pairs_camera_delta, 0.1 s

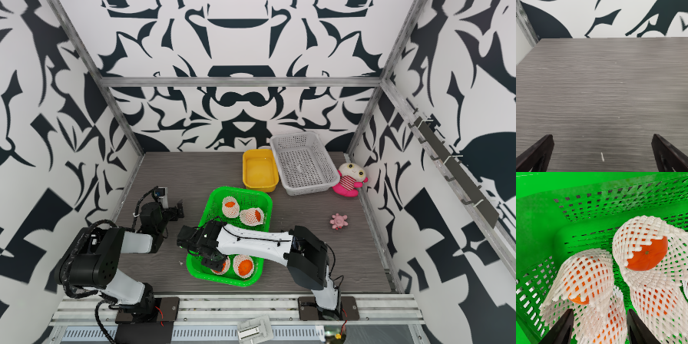R -133 293 776, -5 47 88, 35 -82 46, 48. L -375 129 950, -5 -45 89, 100 -2 4, 92. Camera 892, 0 -64 -77

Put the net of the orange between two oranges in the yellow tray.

R: position x=-1 y=+2 z=+18 rotation rx=+0.7 ry=-0.6 rz=+0.6 grip=-1
